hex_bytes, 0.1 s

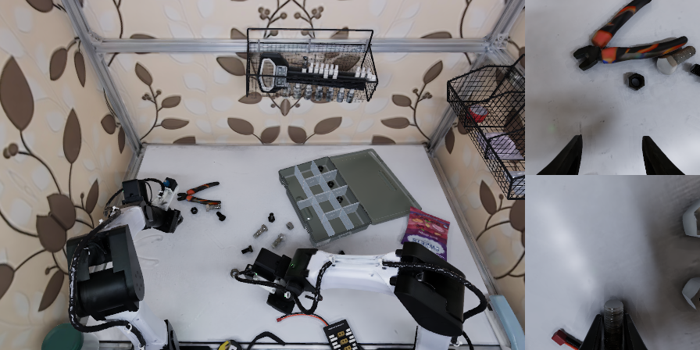R 37 866 274, -16 98 7, 43 0 90, 18. L -292 827 508, 20 84 51, 93 0 -36, 54. Camera 881, -1 78 63, 100 1 0

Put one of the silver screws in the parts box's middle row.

80A7FE7CA807805800FFF8008008008008008006C8
